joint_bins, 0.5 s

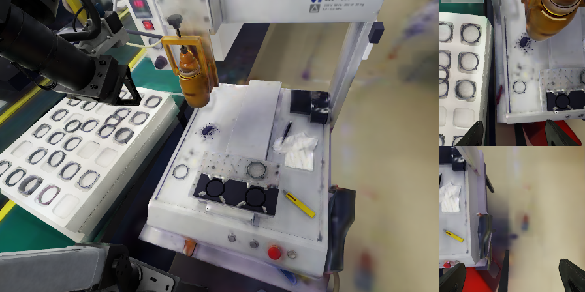R joints -12 76 97 -83 -6 -12, 274 -294 321, 48 0 -88, 2 -100 0, 92. L joints 13 76 89 -79 6 12, 278 295 279, 41 -3 -91, -2 -100 2, 61. Camera 58 -17 522, 51 31 -80, 32 -93 -15

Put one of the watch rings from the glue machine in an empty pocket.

128 128 128 128 128 128 255 119 120 67 170 124 126 167
